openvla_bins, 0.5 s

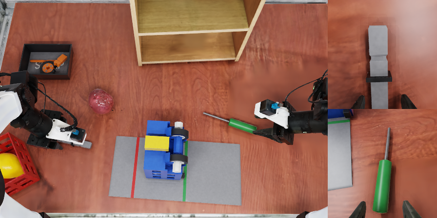R 265 43 852, -71 8 70, 24 -90 35, 45. L -289 86 864, 24 44 87, -24 89 -38, 44. Camera 855, 0 -37 -93

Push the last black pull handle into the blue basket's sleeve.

128 128 128 128 128 128 125 127 128 128 128 128 128 118
